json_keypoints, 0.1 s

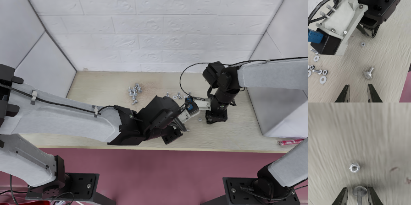R 252 -193 16, 1 6 -100, 98 -18 0, 29. L 195 -63 80, 49 -60 -64, -86 -46 -22, 26. Camera -85 12 569, 60 3 -80, 3 -100 -1
{"right": {"points": [250.7, -200.3, 135.9, 227.8, -188.8, 16.1, 276.3, -197.7, 16.2]}, "left": {"points": [136.5, 8.6, 156.6, 175.2, -73.8, 75.2, 214.5, -52.8, 85.3]}}

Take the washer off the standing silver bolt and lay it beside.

{"right": {"points": [251.7, -199.6, 139.5, 229.9, -187.5, 19.5, 279.2, -196.4, 20.1]}, "left": {"points": [136.5, 8.6, 156.6, 175.0, -74.0, 75.1, 214.7, -52.6, 85.4]}}
